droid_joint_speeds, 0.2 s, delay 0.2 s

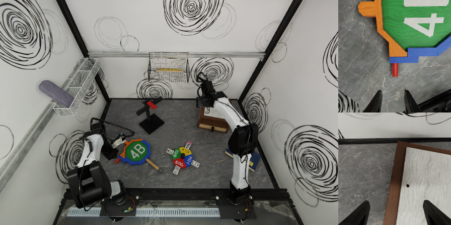R joints 16 120 115 -50 16 13, 528 -194 196, 62 -10 -78, -6 -99 8, 76. L joints 21 76 53 -65 4 60, 204 373 91, 6 -5 -100, -63 -78 0, 34. Camera -137 52 894, 64 -1 -77, 0 -100 1

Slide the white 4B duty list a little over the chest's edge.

[-0.21, 0.22, 0.31, 0.03, -0.04, -0.04, 0.19, 0.00, 0.00, 0.00, 0.00, 0.00, 0.00, 0.62]
